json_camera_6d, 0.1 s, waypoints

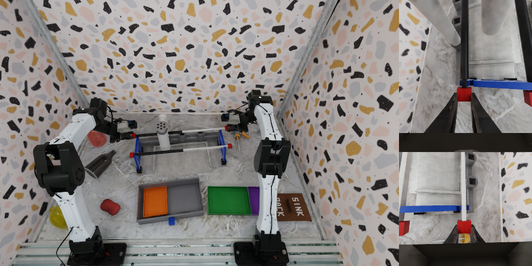R 145 -24 974, -60 37 71, -11 -92 39, 21. L -322 12 928, 53 28 80, 11 91 -39, 22. Camera 873, 1 -64 -77
{"right": {"position": [0.145, -0.024, 0.974], "rotation": [-0.793, -0.156, -0.588, -0.107, -0.915, 0.388], "gripper": 0.021}, "left": {"position": [-0.322, 0.012, 0.928], "rotation": [0.842, -0.292, -0.453, 0.108, 0.915, -0.390], "gripper": 0.022}}

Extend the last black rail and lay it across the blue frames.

{"right": {"position": [0.143, -0.024, 0.975], "rotation": [-0.792, -0.158, -0.590, -0.106, -0.915, 0.388], "gripper": 0.000}, "left": {"position": [-0.326, 0.012, 0.927], "rotation": [0.842, -0.292, -0.453, 0.108, 0.915, -0.389], "gripper": 0.000}}
